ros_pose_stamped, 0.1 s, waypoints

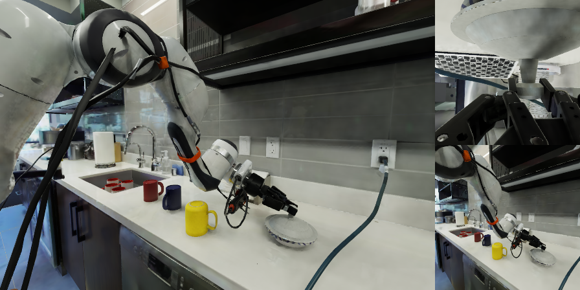R 667 -241 105, 23 -88 -42, 96 27 -3, 33. Camera 109 -429 359, 73 67 -9, 68 -74 0
pose: {position: {x: 0.6665, y: -0.2412, z: 0.1054}, orientation: {x: 0.503, y: 0.675, z: -0.336, w: 0.421}}
gripper: {position: 0.0327}

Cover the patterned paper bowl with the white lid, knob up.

pose: {position: {x: 0.6734, y: -0.2410, z: 0.1118}, orientation: {x: 0.500, y: 0.663, z: -0.337, w: 0.444}}
gripper: {position: 0.0000}
